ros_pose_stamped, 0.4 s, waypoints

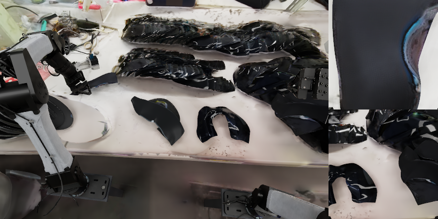R 276 -337 315, 51 1 -86, 1 -100 -1, 95. L 388 388 34, 1 -29 -96, -79 -59 17, 94. Camera -22 13 703, 45 3 -89, 11 -99 2
right_pose: {position: {x: 0.2761, y: -0.3369, z: 0.3148}, orientation: {x: -0.965, y: -0.002, z: -0.263, w: 0.006}}
right_gripper: {position: 0.0946}
left_pose: {position: {x: 0.3876, y: 0.3879, z: 0.0339}, orientation: {x: 0.889, y: -0.435, z: 0.068, w: 0.127}}
left_gripper: {position: 0.0938}

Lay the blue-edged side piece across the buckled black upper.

right_pose: {position: {x: 0.2761, y: -0.3368, z: 0.3148}, orientation: {x: -0.965, y: -0.002, z: -0.263, w: 0.006}}
left_pose: {position: {x: 0.3939, y: 0.3907, z: 0.0194}, orientation: {x: 0.888, y: -0.438, z: 0.061, w: 0.128}}
left_gripper: {position: 0.0937}
